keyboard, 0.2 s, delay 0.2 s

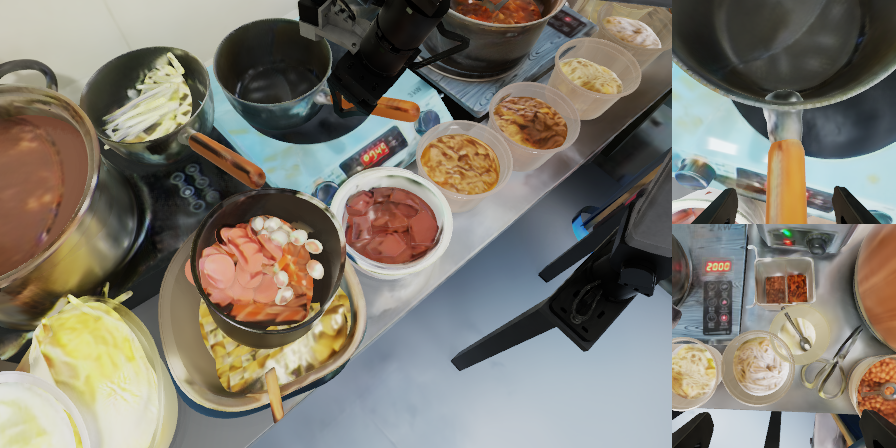R 615 277 721, -31 89 34, 75 1 66, 92. L 25 425 421, -33 92 22, 55 0 84, 61. Camera 591, 0 89 45, 100 0 0

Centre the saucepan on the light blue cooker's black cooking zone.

L> a2 f5 w2 x1
